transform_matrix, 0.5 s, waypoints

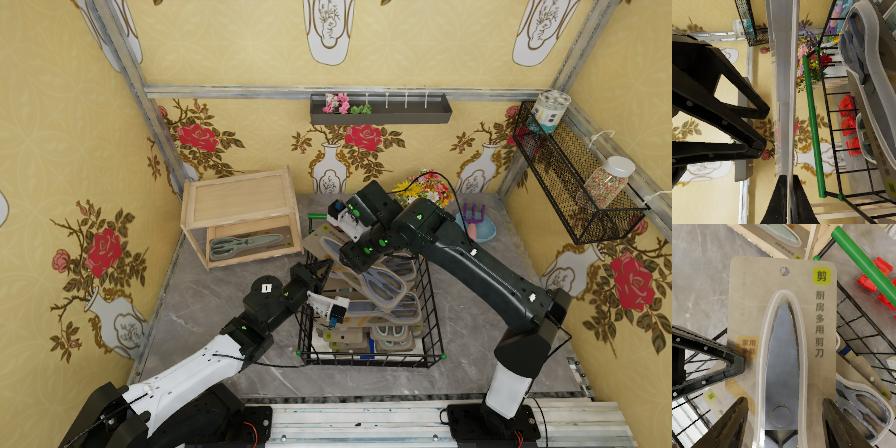R 293 18 274, 35 38 -86, 74 -67 1, 53. L 280 72 247, 74 -67 -7, -2 8 -100, 3. Camera -127 57 884, 64 0 -77, -1 -100 0
right matrix: 0.570 0.743 0.350 0.293 0.638 -0.669 0.382 0.018 0.518 0.005 -0.856 0.274; gripper: 0.053
left matrix: -0.677 -0.021 0.736 0.280 -0.735 0.077 -0.674 0.072 -0.043 -0.997 -0.067 0.247; gripper: 0.003

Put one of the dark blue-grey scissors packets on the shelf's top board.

right matrix: 0.511 0.782 0.358 0.280 0.637 -0.624 0.453 0.009 0.577 -0.003 -0.817 0.319; gripper: 0.054
left matrix: -0.594 -0.077 0.801 0.286 -0.804 0.051 -0.592 0.097 0.005 -0.996 -0.093 0.245; gripper: 0.000
